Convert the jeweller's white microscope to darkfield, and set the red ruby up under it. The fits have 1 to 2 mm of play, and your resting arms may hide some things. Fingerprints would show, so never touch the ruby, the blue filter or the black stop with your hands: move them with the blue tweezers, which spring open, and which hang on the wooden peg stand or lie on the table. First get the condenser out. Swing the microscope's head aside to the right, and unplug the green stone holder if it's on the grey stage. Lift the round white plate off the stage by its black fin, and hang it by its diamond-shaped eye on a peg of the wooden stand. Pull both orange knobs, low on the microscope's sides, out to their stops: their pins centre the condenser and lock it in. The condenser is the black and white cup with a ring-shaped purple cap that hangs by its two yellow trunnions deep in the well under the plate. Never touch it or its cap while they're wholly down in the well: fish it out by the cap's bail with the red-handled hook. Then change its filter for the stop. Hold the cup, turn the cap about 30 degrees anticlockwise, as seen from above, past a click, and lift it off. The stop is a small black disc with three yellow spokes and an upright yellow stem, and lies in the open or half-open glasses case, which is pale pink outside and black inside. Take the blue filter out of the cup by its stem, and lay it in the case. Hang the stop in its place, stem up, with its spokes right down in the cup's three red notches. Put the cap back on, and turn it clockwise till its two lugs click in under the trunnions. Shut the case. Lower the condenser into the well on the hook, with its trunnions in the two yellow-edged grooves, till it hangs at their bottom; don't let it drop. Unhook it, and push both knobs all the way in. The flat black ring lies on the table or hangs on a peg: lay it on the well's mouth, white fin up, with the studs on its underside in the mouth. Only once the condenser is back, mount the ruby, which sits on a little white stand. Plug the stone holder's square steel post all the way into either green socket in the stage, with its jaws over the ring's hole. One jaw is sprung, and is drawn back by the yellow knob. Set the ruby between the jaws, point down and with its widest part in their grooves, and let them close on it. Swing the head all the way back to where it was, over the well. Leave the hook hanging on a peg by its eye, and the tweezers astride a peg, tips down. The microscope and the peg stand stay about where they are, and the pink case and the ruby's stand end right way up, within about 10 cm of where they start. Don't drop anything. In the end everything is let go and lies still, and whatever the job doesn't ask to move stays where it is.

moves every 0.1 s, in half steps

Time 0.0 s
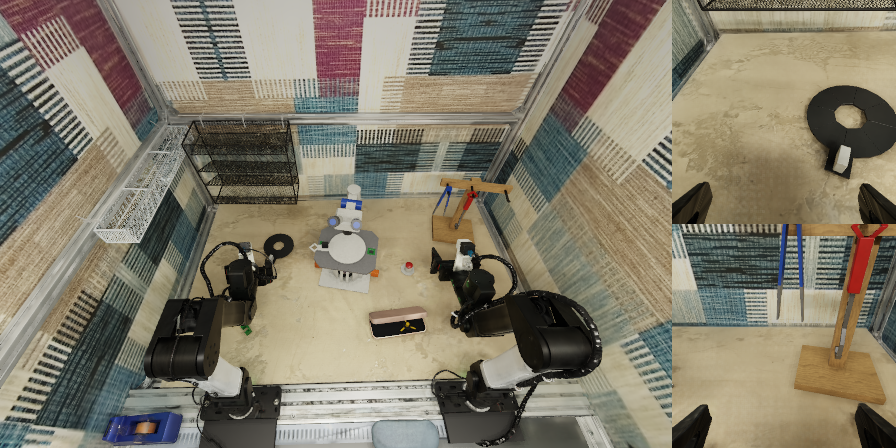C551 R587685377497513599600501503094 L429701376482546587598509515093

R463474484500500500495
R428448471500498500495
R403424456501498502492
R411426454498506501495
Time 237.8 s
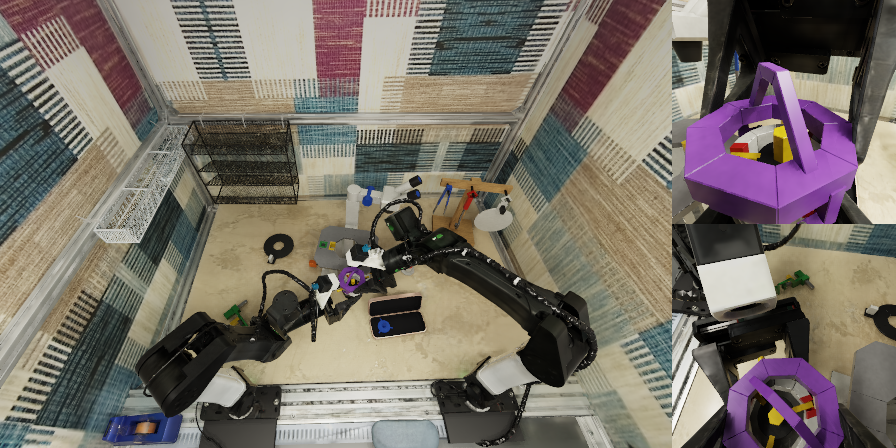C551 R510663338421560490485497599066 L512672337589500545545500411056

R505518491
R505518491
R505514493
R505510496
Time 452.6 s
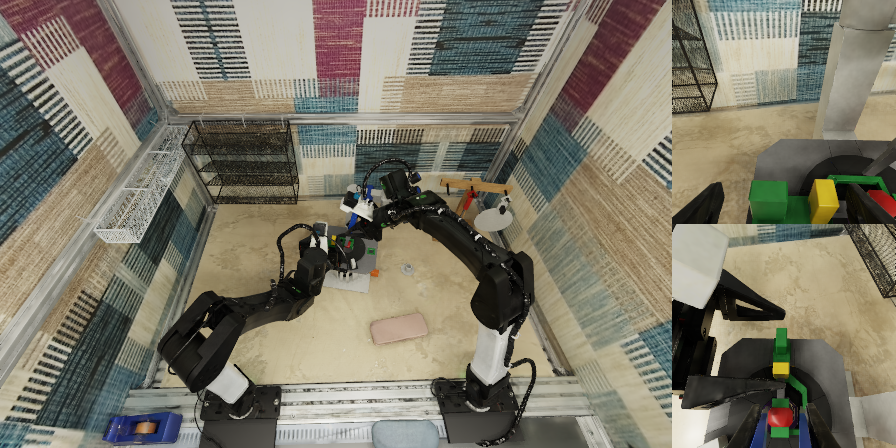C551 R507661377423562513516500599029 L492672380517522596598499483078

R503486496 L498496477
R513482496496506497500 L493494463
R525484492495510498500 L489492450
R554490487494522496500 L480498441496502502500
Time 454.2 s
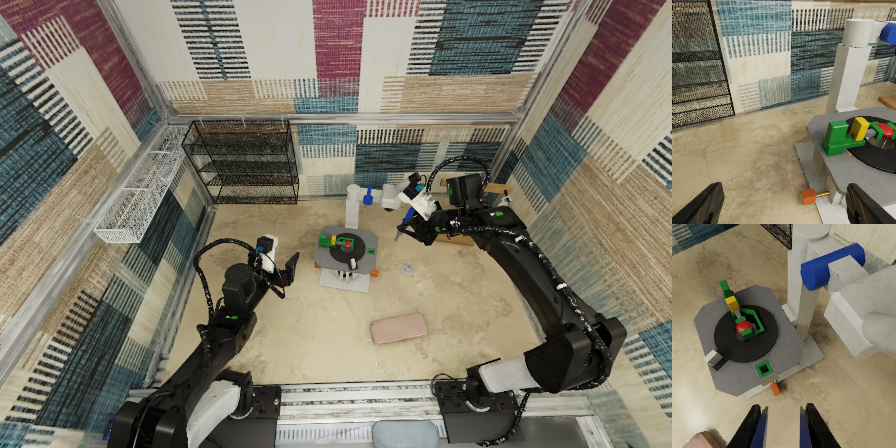C551 R544647371439564547562502578029 L465664363541517590591501458078

R564512495490532498500 L532542460486534503500
R568522511489538496500 L528542471487524502500
R569524527489542496500 L516536479489514501500
R567530541491548495500 L509534482489508501500
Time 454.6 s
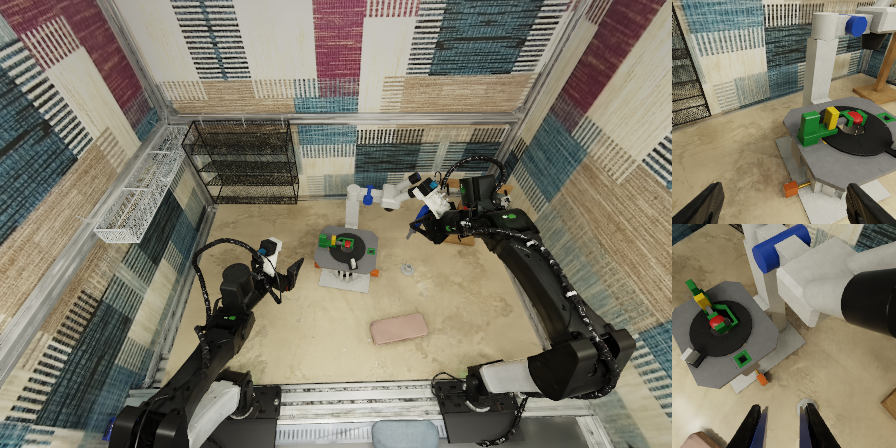C551 R554647373449566554575504566029 L468665360551518584586501448078

R568534553492552497500 L506534484489504501500
R572536565492556497500 L503528488492502502500
R574538573492560497500 L501516493
R573540578494560496500 L501504497
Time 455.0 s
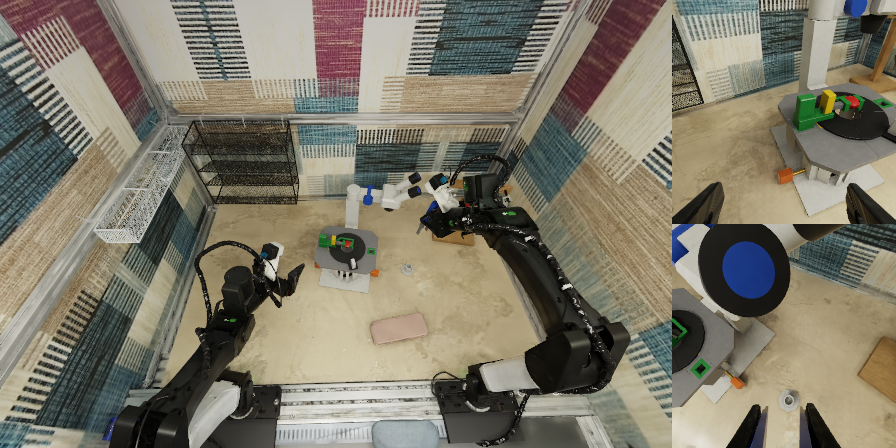C551 R563652380465571561589506545029 L469669358551522583585499447078

R574528579496560497500
R577516580501562497500
R578506582505562496500
R573504578505558497500
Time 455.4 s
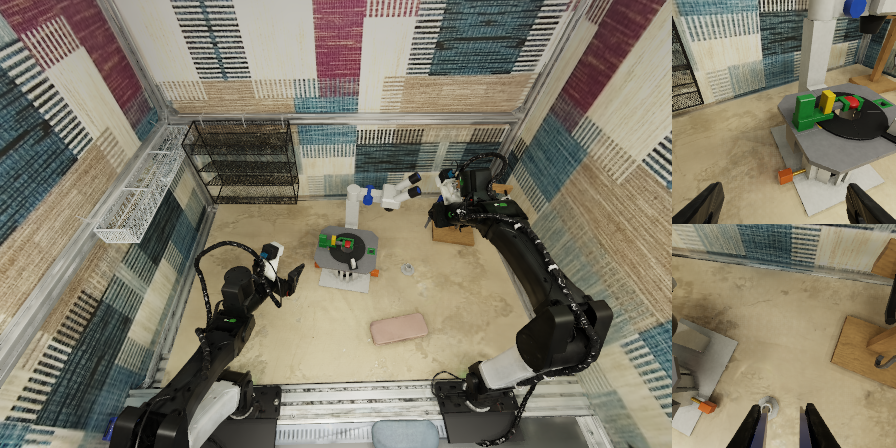C551 R573656390483574565598505519029 L469669358551522583585499447078

R567506570505552497500
R560506560505546497500
R543502543505534497500
R538498537505530497500
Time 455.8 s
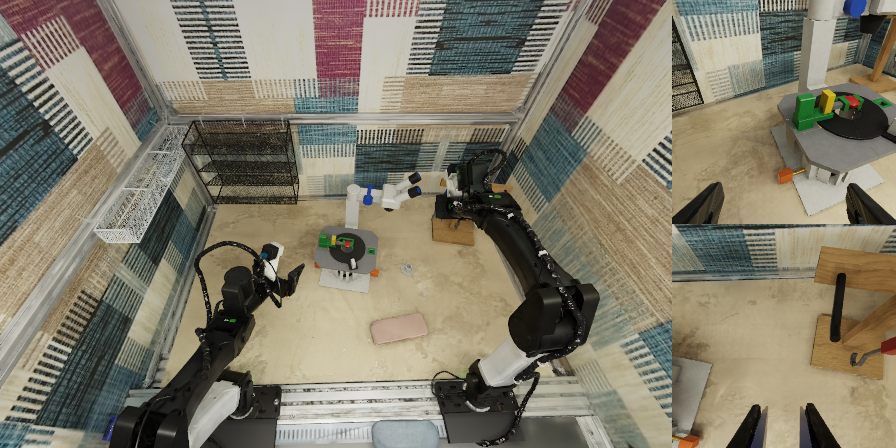C551 R579658397496575566600505500029 L469669358551522583585499447078

R535498534505526497500
R534500533505524496500
R532506529503522496500
R530508525503520496500
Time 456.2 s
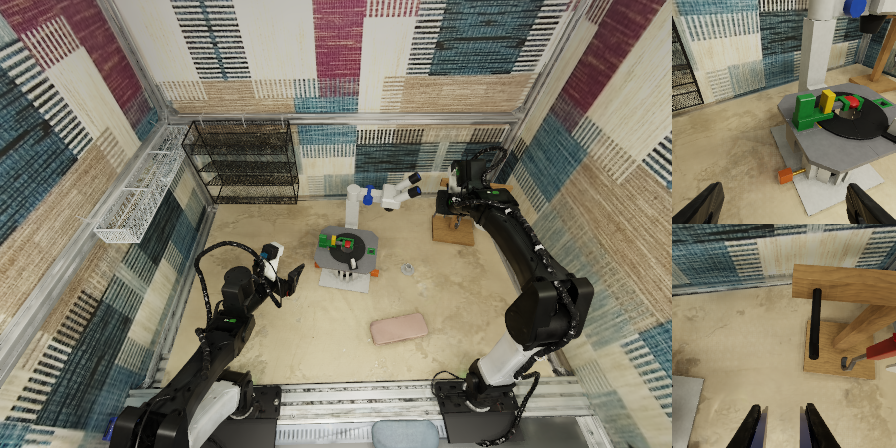C551 R582658400502574567600504492029 L469669358551522583585499447078

R529506524501520497500
R529506524501520497500
R529504524501518497500
R525508515500516496500
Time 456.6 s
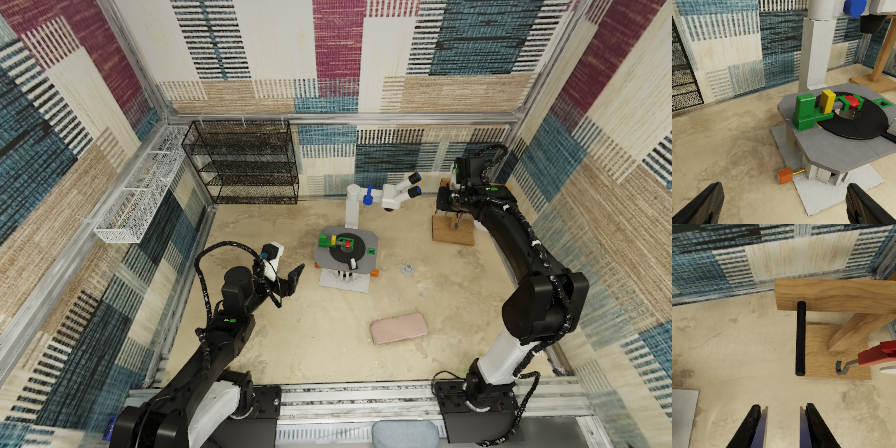C551 R584658403506574567599504486029 L469669358551522583585499447078

R520510510500512496500
R517508507500510496500
R514508506500508496500
R512508507500506496500
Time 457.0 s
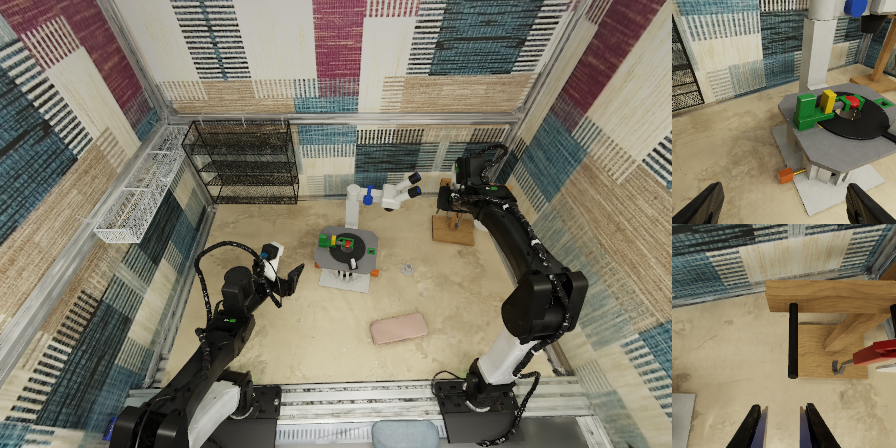C551 R585658403508574567599504484029 L469669358551522583585499448078

R512508507500506496500
R510506506
R508504507
R504500505
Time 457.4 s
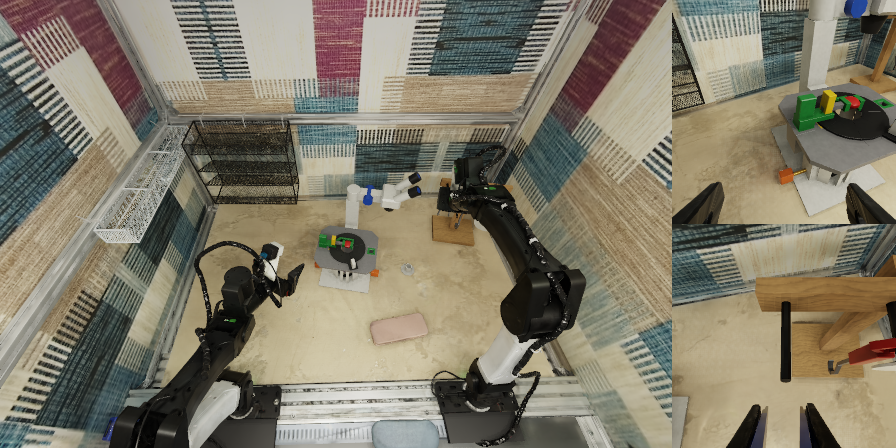C551 R586659404511575566598502482029 L469669358551522583585499448078

R503496505
R502496504
R500496504
R499496503
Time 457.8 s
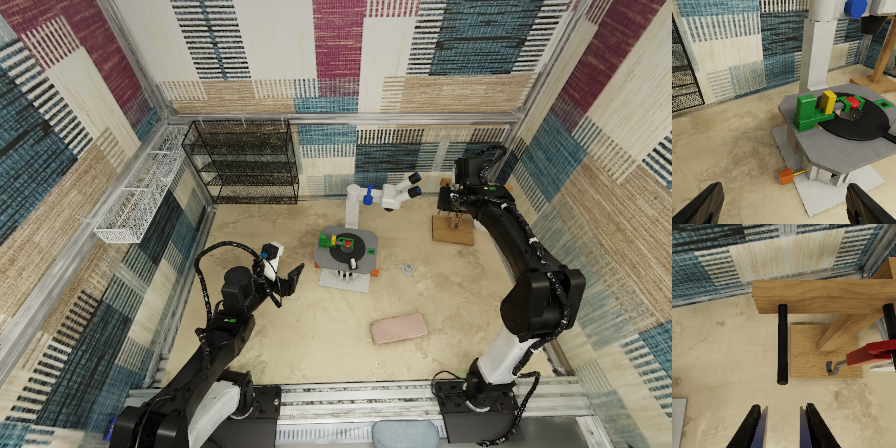C551 R587659404511574566598502481029 L469669358551522583585499448078

hold
hold
hold
R502500519
R507502537
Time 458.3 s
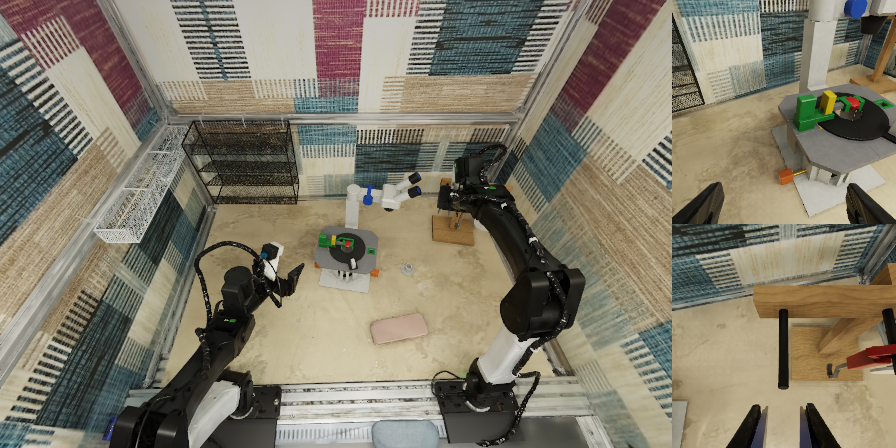C551 R587659406511573567598502481029 L469669358551522583585499448078

R508506549
R510512548
R505518538
R501520530
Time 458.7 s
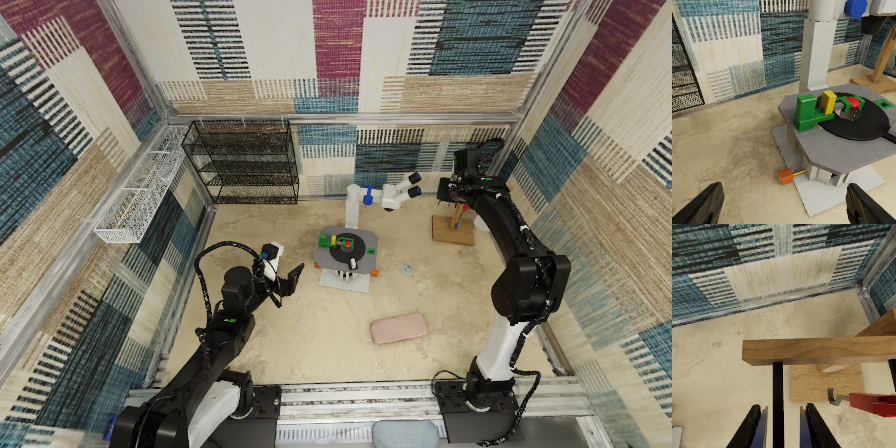C551 R589660414513573568598502479029 L469669358551522583585499448078

R496532515496494502500
R495538509496494502500
R495542503498494501500
R493552499496494502500
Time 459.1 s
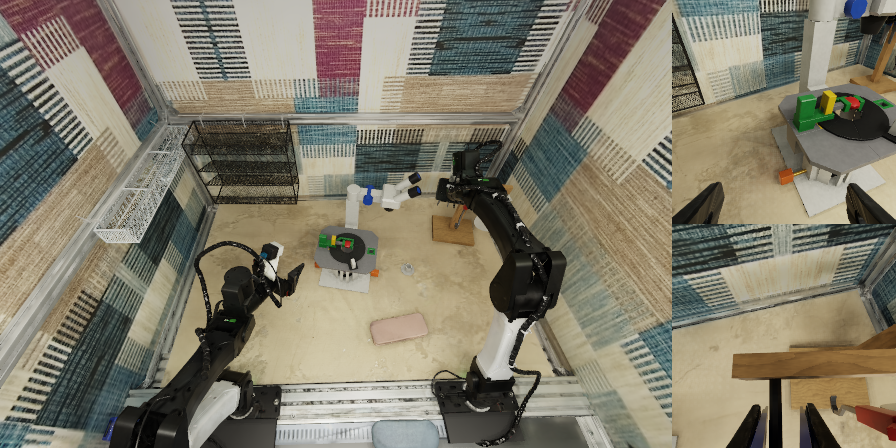C551 R590664416513573568598503479029 L469669358551522583585499448078

R492548497496494500500
R492536497496494502500
R493528499498494501500
R494532496498494501500
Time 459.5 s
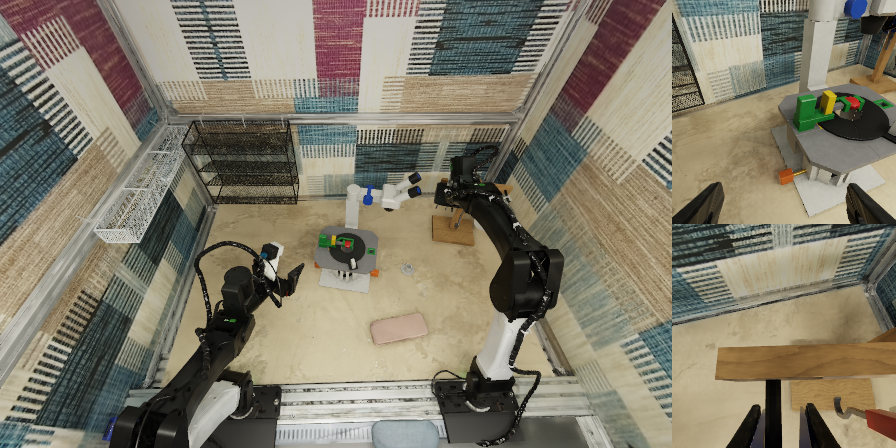C551 R590668417513572568598503479029 L469669358551522583585499448078

R493532495496494500500
R492532493496494500500
R492528493496494502500
R494532492496494500500
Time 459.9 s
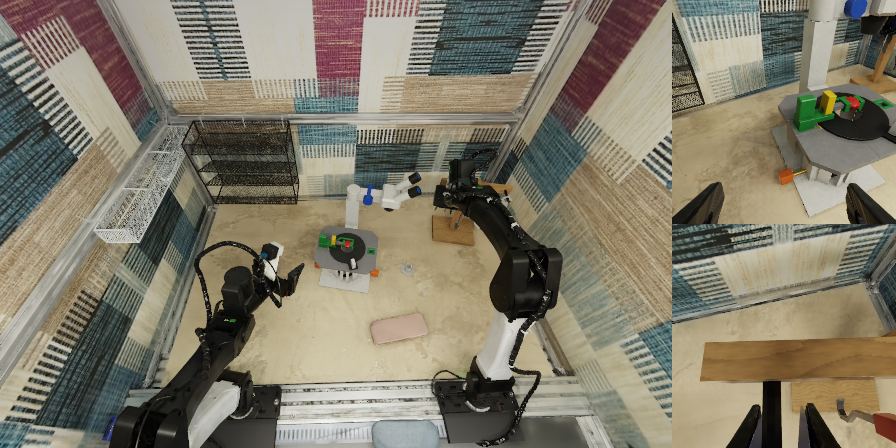C551 R590670417513572568598503479029 L469669358551522583585499448078

R494526492496494500521
R494518492496494500521
R494516492496494500511
R493518490496494500500
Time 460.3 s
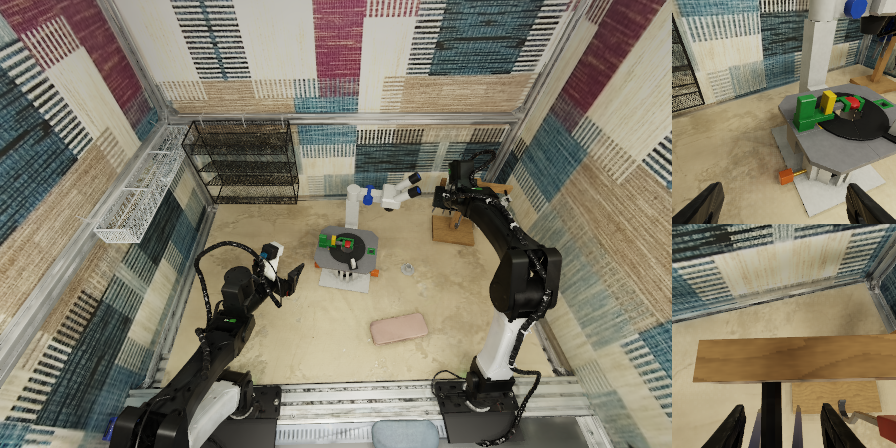C551 R590671417512572568598503479049 L469669358551522583585499448078

R493518490494494501500
R495514489496496500500
R495506494
R497504495
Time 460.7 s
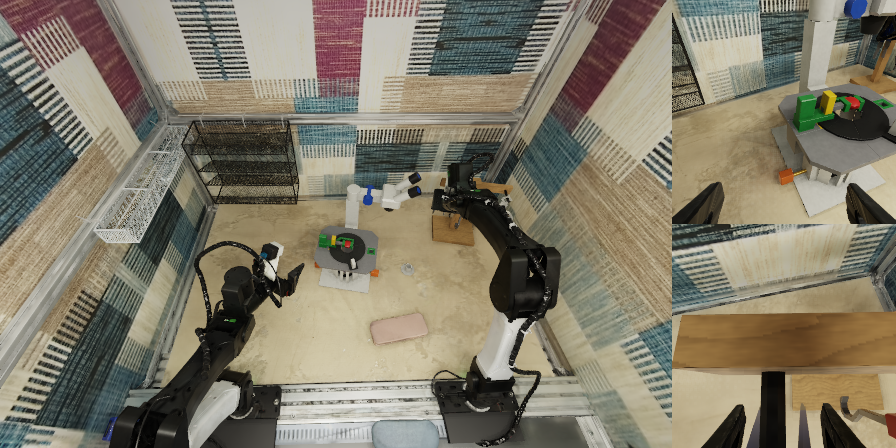C551 R589674416512574567598502481049 L469669358551522583585499448078

R498496496
R497494499
R499494498
R499494498
R499494498
R499496498
R499494498
R499496498
R499496498
R501496497
R502496499
R501496497
R499496498
hold
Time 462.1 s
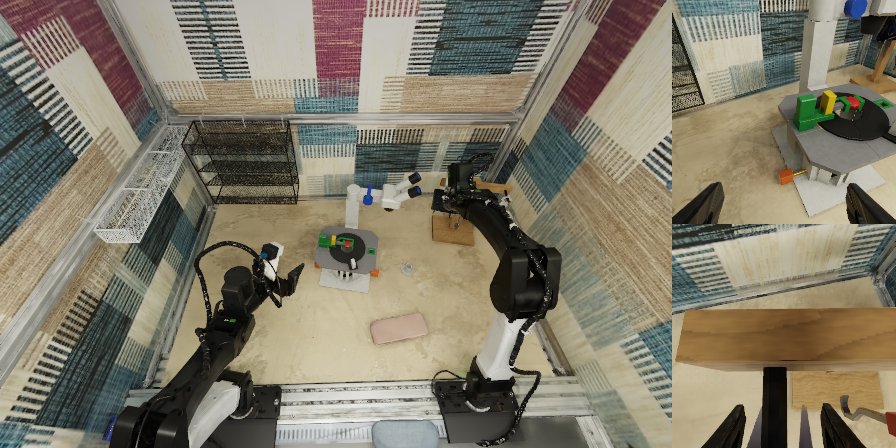C551 R589673416511574567598502481049 L469669358551522583585499448078

hold
hold
hold
R497492479
R492484457
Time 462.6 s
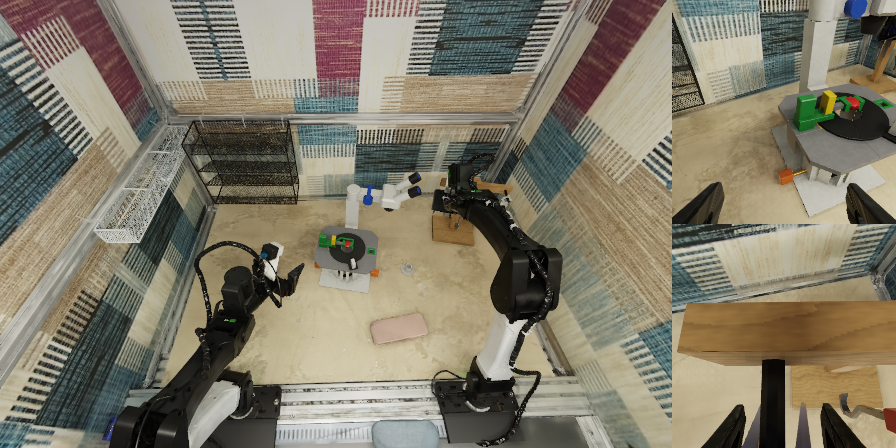C551 R589673414511574566598502481049 L469669358551522583585499448078

R488472444503496501500
R485462443505492502500
R481458452510482502500
R478460460512472505500
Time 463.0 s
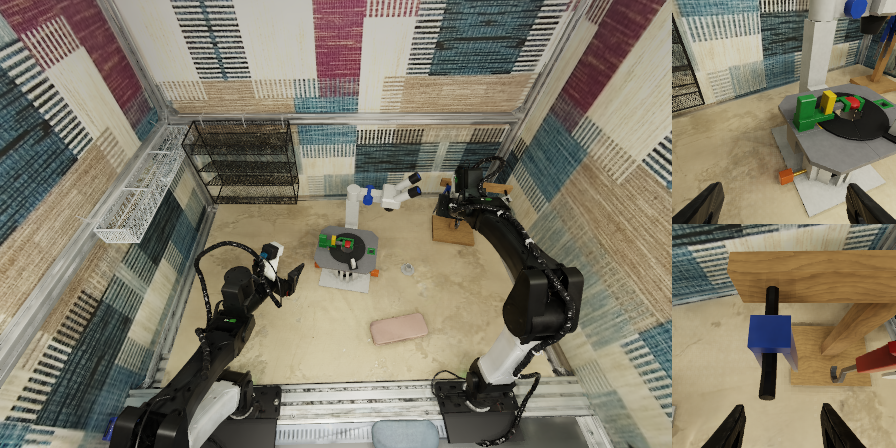C551 R588666404508572569599504485049 L469669358551522583585499448078

R472458465514460506500
R469450468517452507500
R473444471519450506500
R468440471521446507500
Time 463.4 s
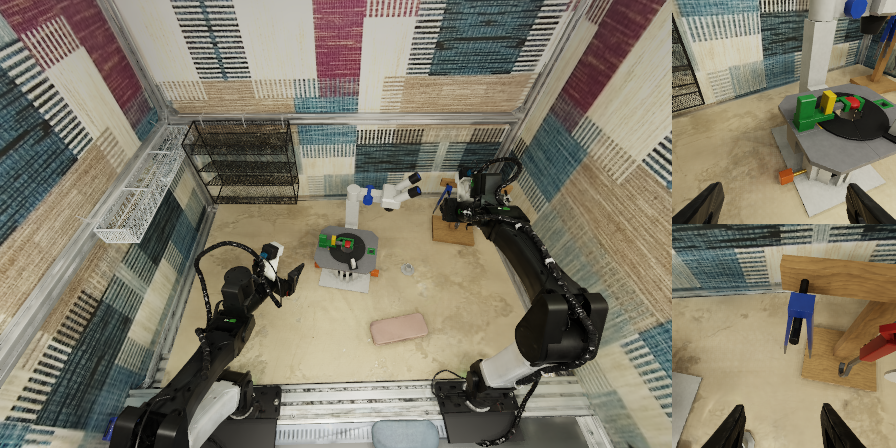C551 R585658397492567574600508504049 L469669358551522583585499448078

R462442472521444507500
R455446471521442507500
R450450475521442507500
R445454478520440508500
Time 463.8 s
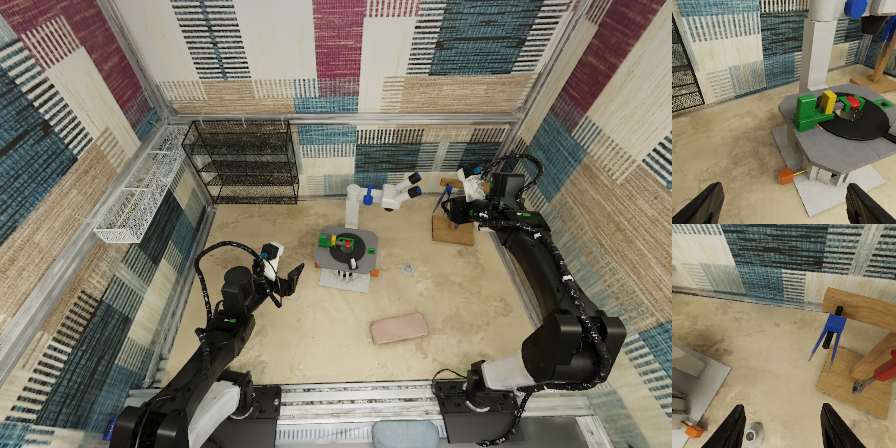C551 R581649392472558577596509528049 L469669358551522583585499448078

R443456479520440508500
R443454479520442508500
R442446477520442508500
R442434477522442509500
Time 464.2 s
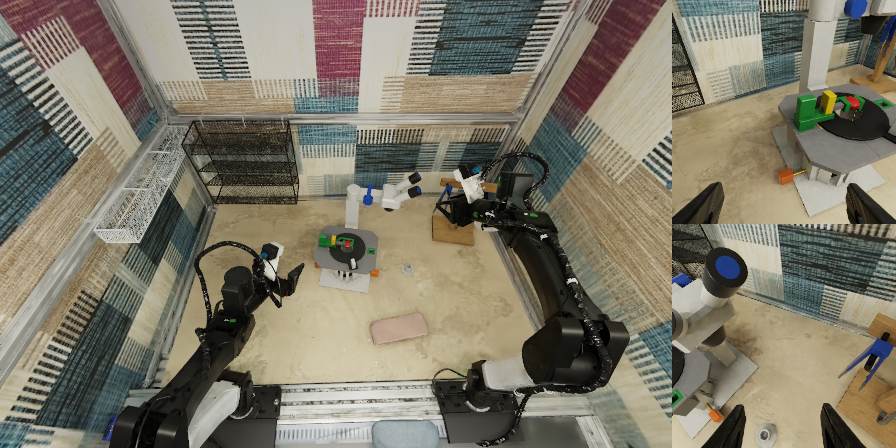C551 R575643388452551571585509551049 L469669358551522583585499448078

R444428476525442510500
R447436477523440511500
R452452479519440511500
R456462483516440510500
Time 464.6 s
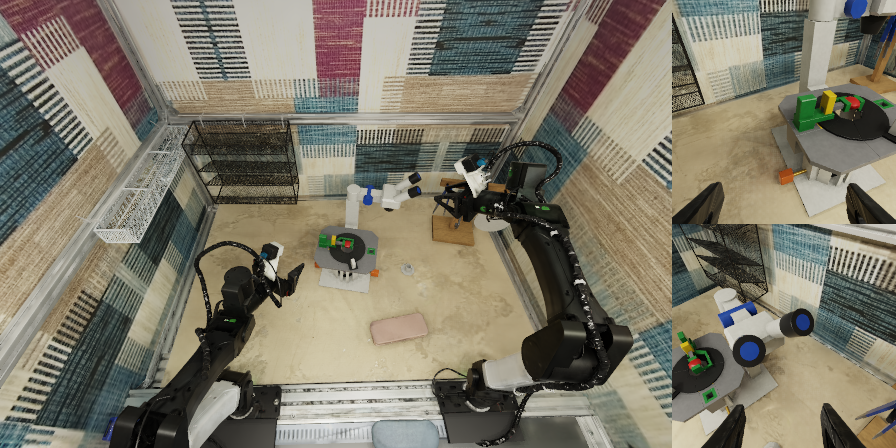C551 R568631385433539563569503572049 L469669358551522583585499448078

R462472485514442511500
R464478486512442512500
R474488488507456510500
R482498491502470508500
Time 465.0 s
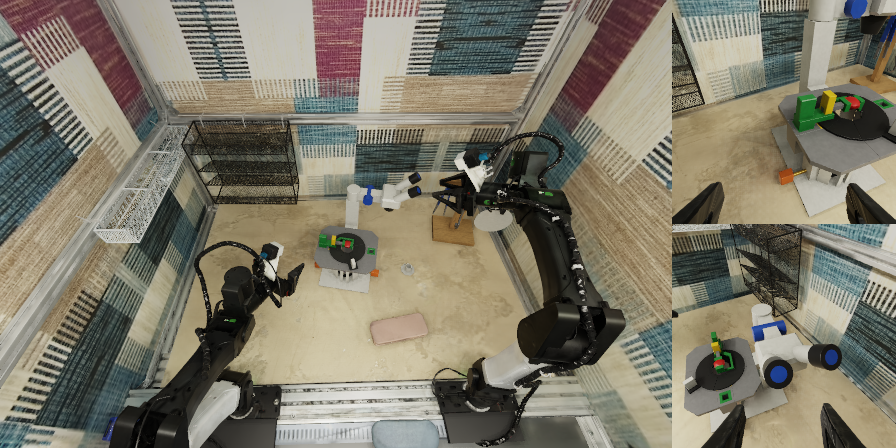C551 R564627383420533550552497585049 L469669358551522583585499448078

R488508493495482509500
R492508497495488507500
R495508503495490507500
R495508504494492505500
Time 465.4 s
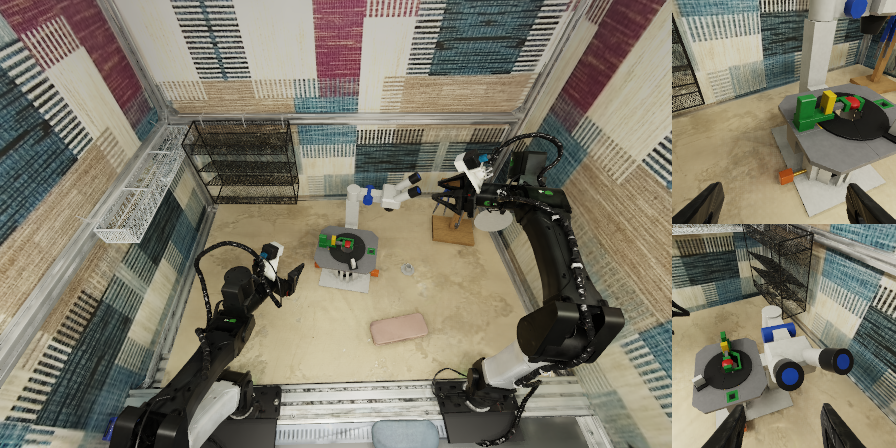C551 R563627382417532546548497588049 L469669358551522583585499448078

R498508505494494505500
R500508504495496504500
hold
hold
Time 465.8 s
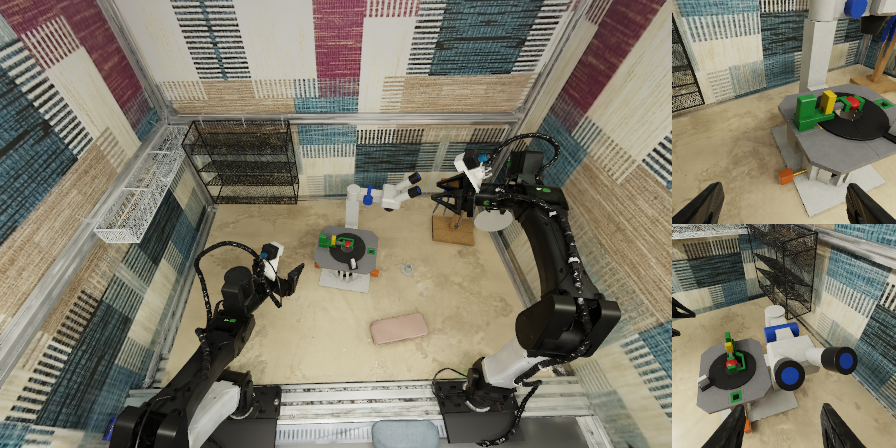C551 R563628383416531544546500589049 L469669358551522583585499448078

hold
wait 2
R486506511
R468512520
R455518531
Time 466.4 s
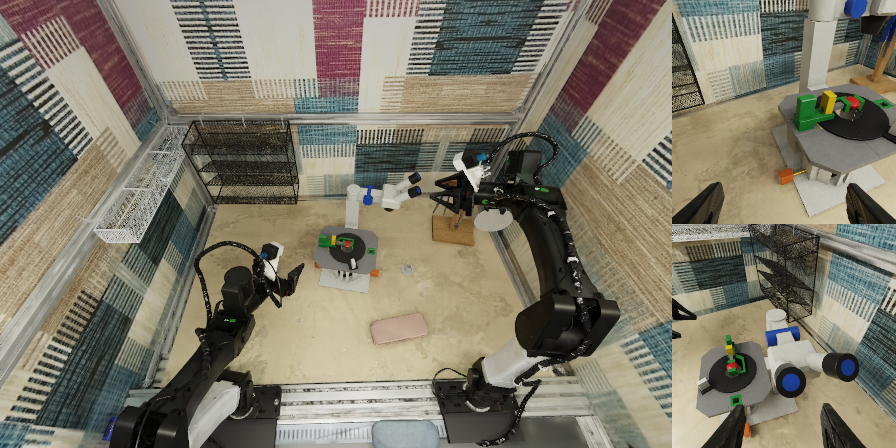C551 R561627383415530543545500589049 L469669358551522583585499448078

R450528538
R457534543496504497500
R464536544496508497500
R470532539496508497500
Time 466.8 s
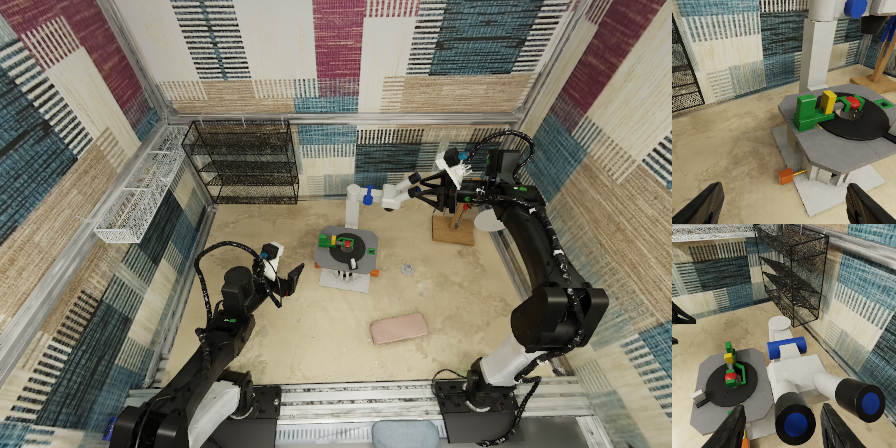C551 R553630387413530540542501591049 L469669358551522583585499448078

R471526532498508496500
R475522530499508498500
R476522527499508498500
R485522523498510496500
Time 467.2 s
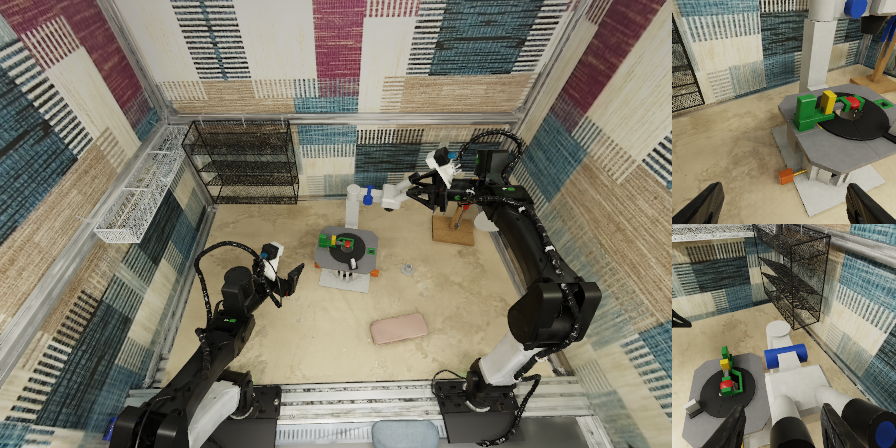C551 R548631390413530540542501591049 L469669358551522583585499448078

R494520519498510496500
R496518506498514496500
R493518495498516496500
R488512479499522498500
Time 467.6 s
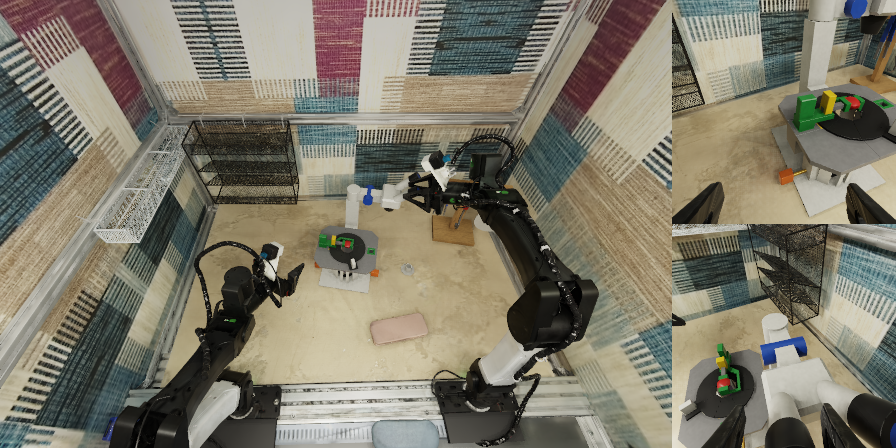C551 R547636390415532541545504589049 L469669358551522583585499448078

R484490468505524497500
R481470456511532499500
R474466451513536498500
R465466446512540501500
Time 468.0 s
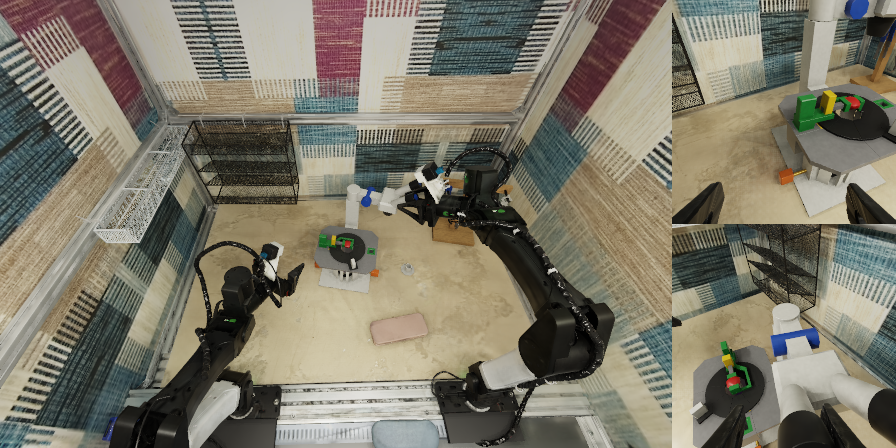C551 R543638382421535550555504583049 L469669358551522583585499448078

R459466449512542503500
R458468456512546503500
R460468464512550505500
R460468473512552505500
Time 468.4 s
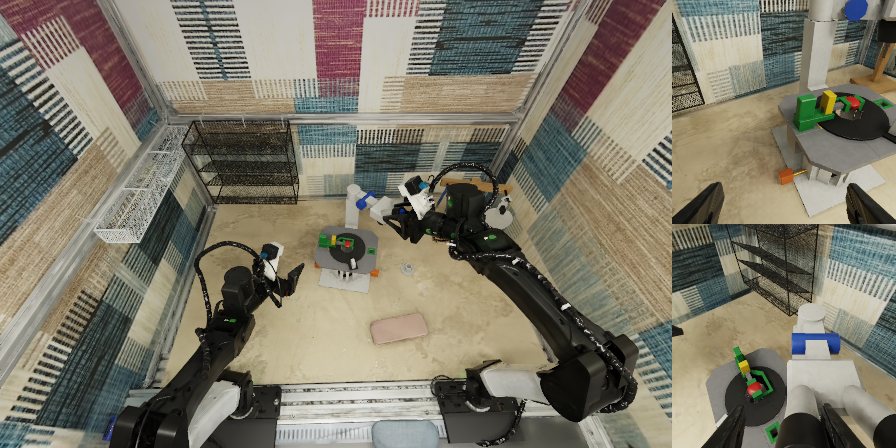C551 R533637371430537561567502575049 L469669358551522583585499448078

R460470477512554507500
R461470484512556507500
R462468490512558510500
R462468496512560510500
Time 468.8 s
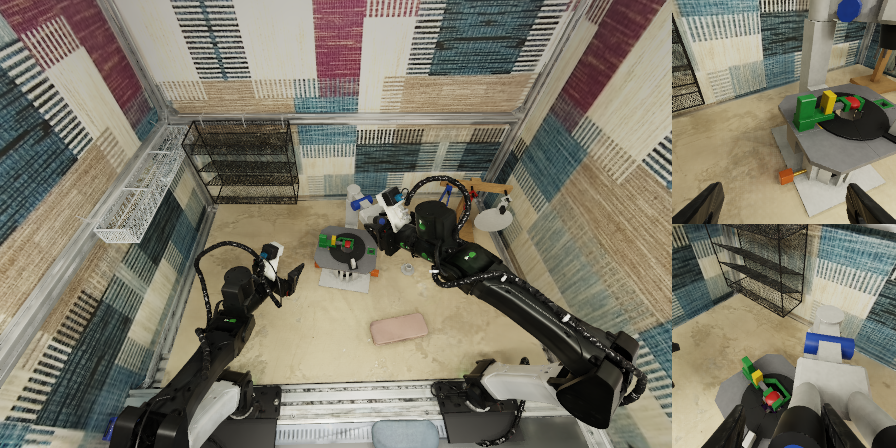C551 R522637365443537573579499562050 L469669358551522583585499448078

R459470502510560511500
R453468509510558511500
R454468511511558513500
R460468515511556513500
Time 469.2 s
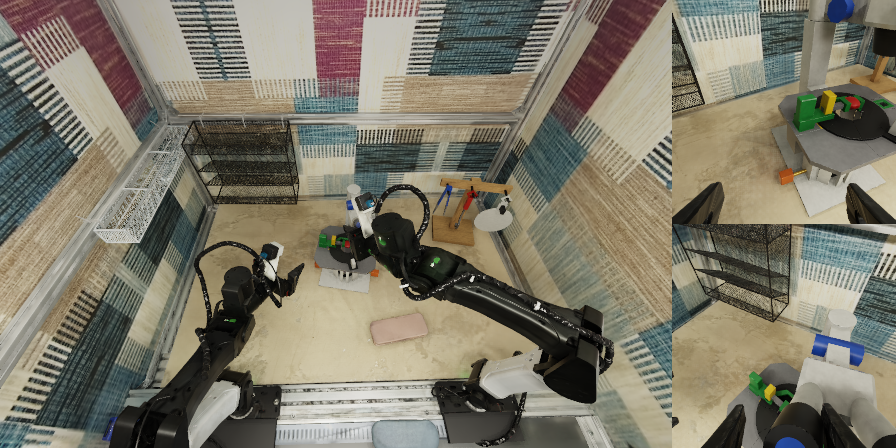C551 R509637364459537583589497545050 L469669358551522583585499448078

R468468516511552513500
R478468515509546514500
R486468513509540514500
R495470512508532512500
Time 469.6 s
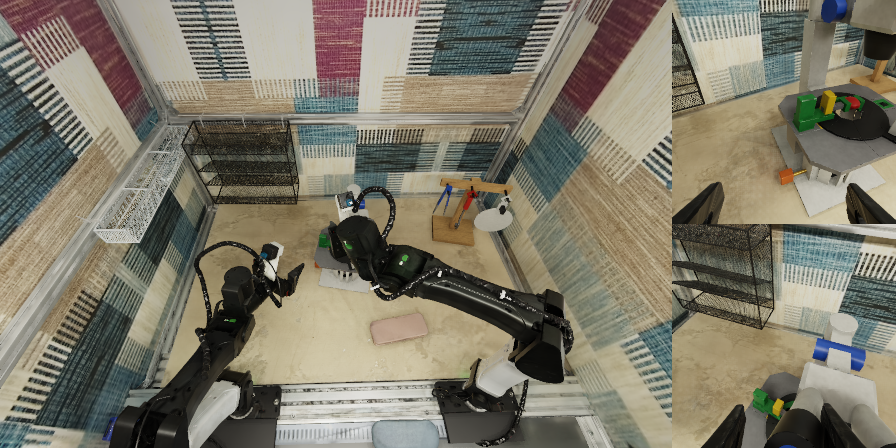C551 R502636366473536589595497530050 L469669358551522583585499448078

R495472509508528512500
R495474507507524510500
R491476504509522509500
R489478505509520509500
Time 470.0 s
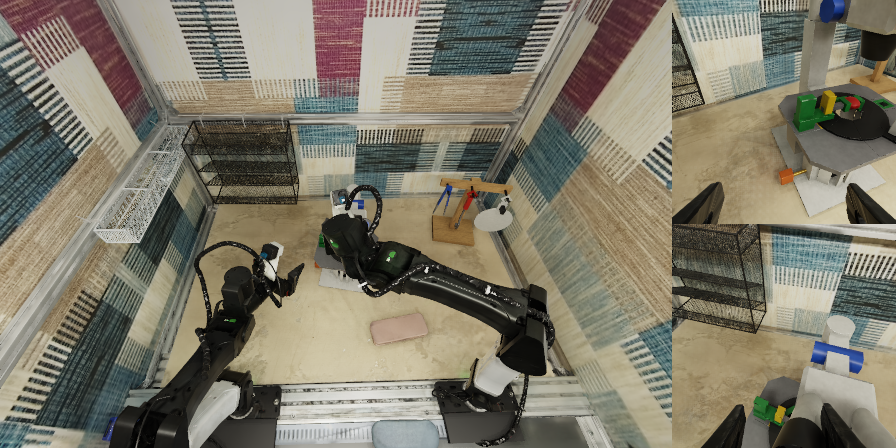C551 R500636367480536591597497523050 L469669358551522583585499448078

R488478503509520509500
R495478503509518509500
R494478501509516509500
R494478501509516509500
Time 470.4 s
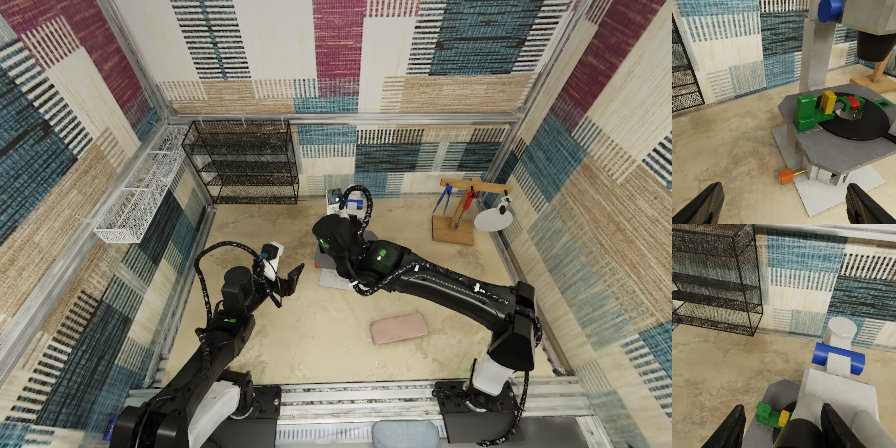C551 R498635368483535592598497519050 L469669358551522583585499448078

R494478501507516510500
R492478502507516510500
R492478502509518509500
R494478501508516507500
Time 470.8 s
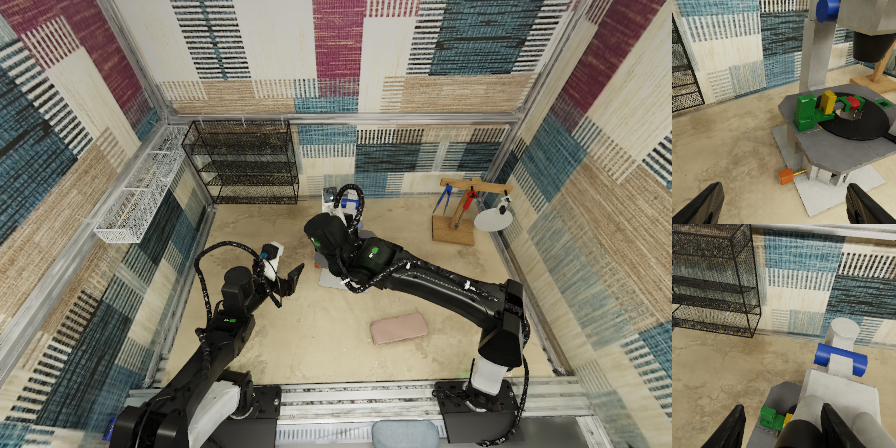C551 R496635369487535593599497515050 L469669358551522583585499448078

R497478499508514507500
R500478496509510509500
R500478496509510509500
R500478496509508509500
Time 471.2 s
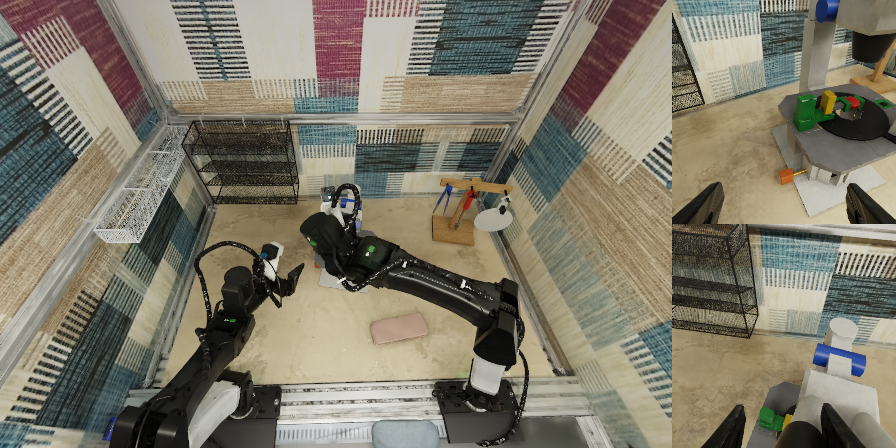C551 R496635369489535593599497513050 L469669358551522583585499448078

R500478496509508509500
R500480496509508509500
R501482497506506508500
R499486498505504506500
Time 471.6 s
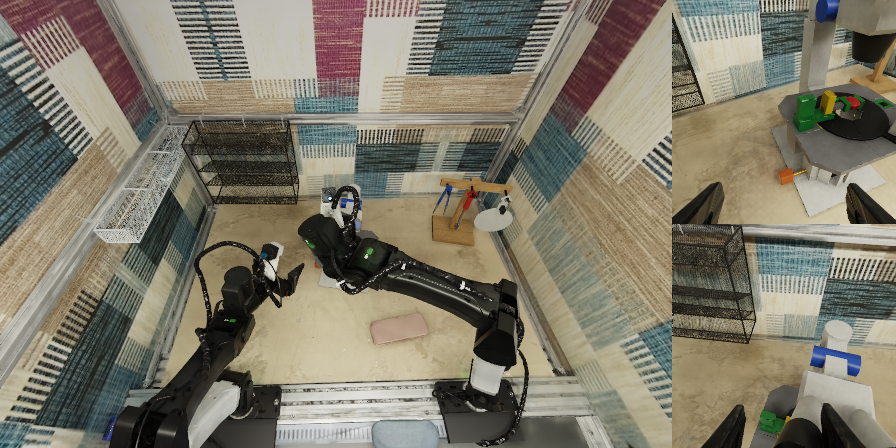C551 R496634369491532594599499510050 L469669358551522583585499448078

R498490501
R501496502
hold
hold
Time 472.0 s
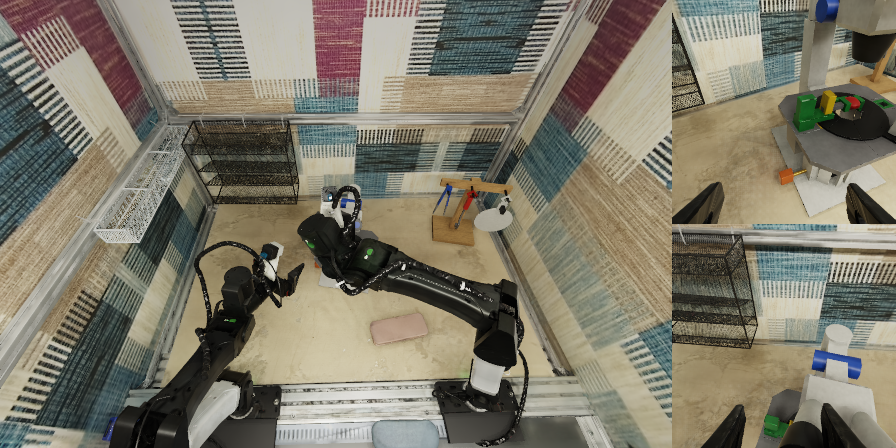C551 R495632369491531595600501509050 L469669358551522583585499448078

R503504501
R503504501
R503504501
hold
R503504501
hold
R501504502
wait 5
R506502495499496498500
R514502491499492498500
R516500483499492498500
R519494475498492501500
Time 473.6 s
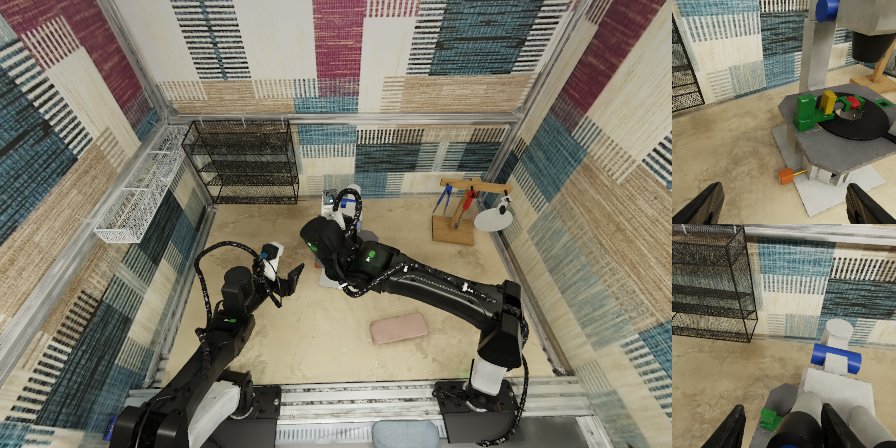C551 R496635368489533594599499512050 L469669358551522583585499448078

R516478465502494504500
R520470459503496505500
R518466447
R519470444
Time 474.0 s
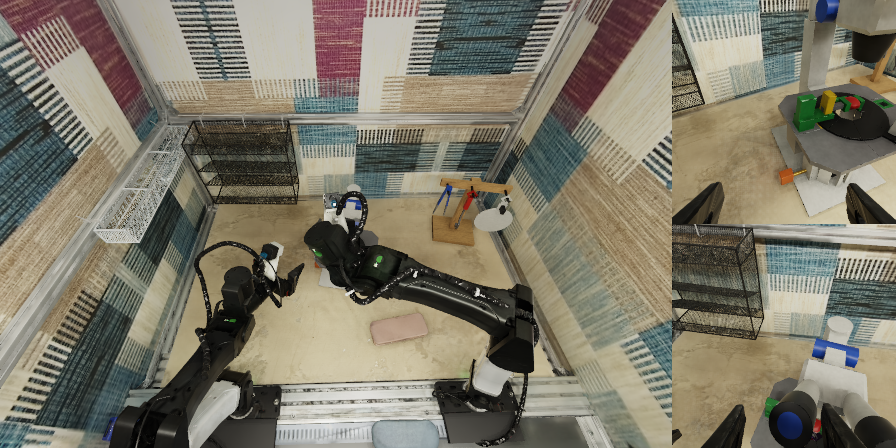C551 R496632362485533593599500516050 L469669358551522583585499448078

R523476451
R527480460503508501500
R530482470503510501500
R532480473504510500500
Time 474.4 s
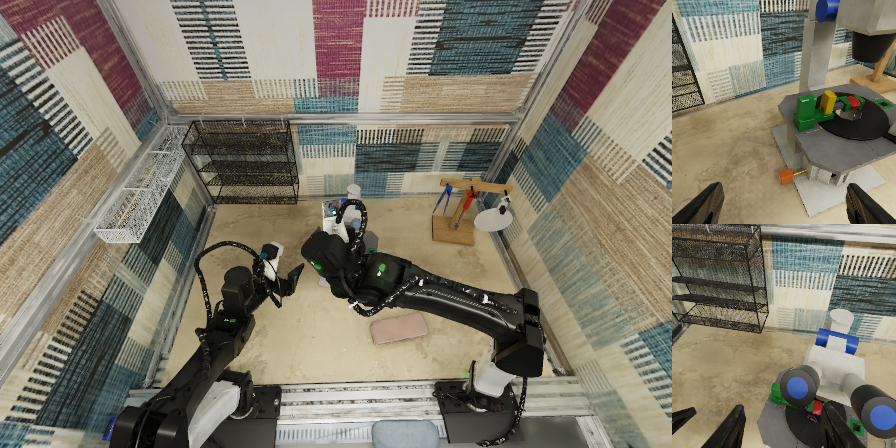C551 R496632356484534593598499517050 L469669358551522583585499448078

R531474476505508502500
R531470476506508504500
R530468479504508505500
R530470479504508505500
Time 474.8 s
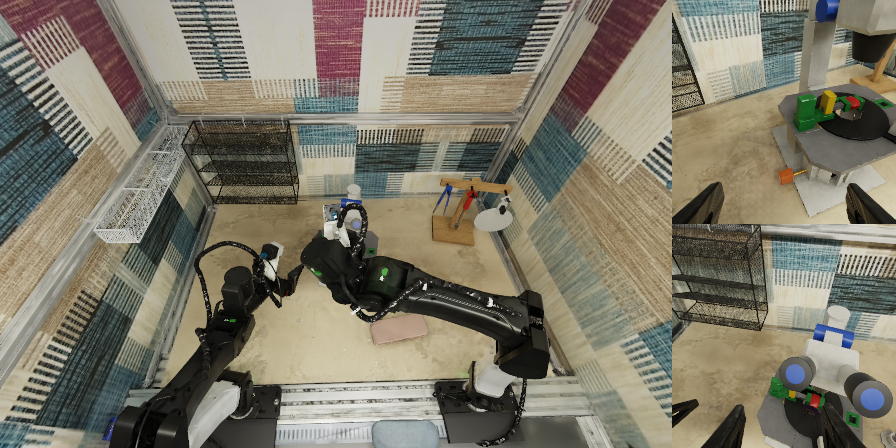C551 R497631353484534593598499517050 L469669358551522583585499448078

R527472482506508504500
R525470488507508505500
R525468492507508505500
R527470496507508505500
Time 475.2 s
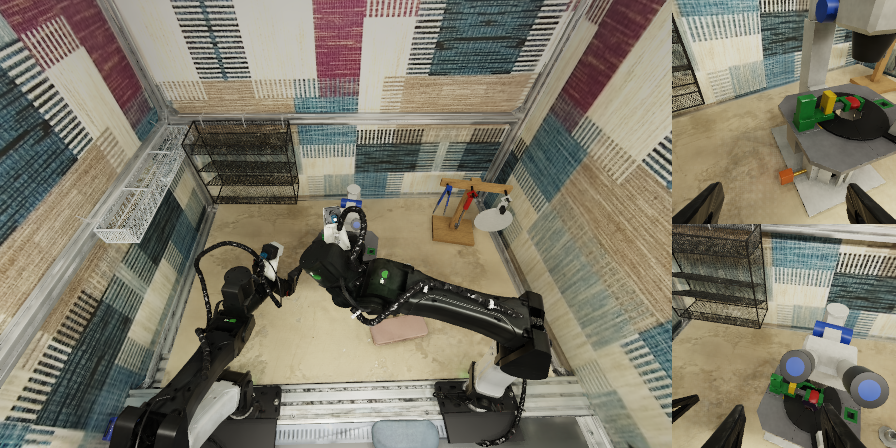C551 R497631352484534593598498517050 L469669358551522583585499448078

R525472497507508505500
R525472497505508506500
R521476497504506505500
R514486497
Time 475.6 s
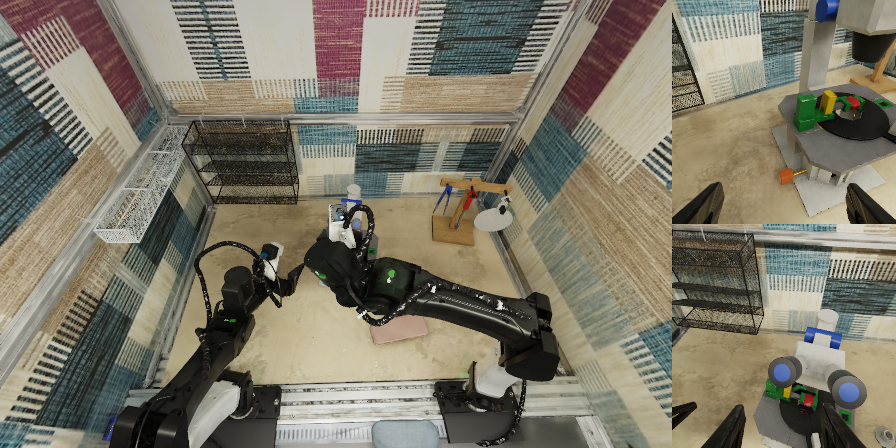C551 R500627351486532594599501514050 L469669358551522583585499448078

R504496498
hold
R497504499
R496502502
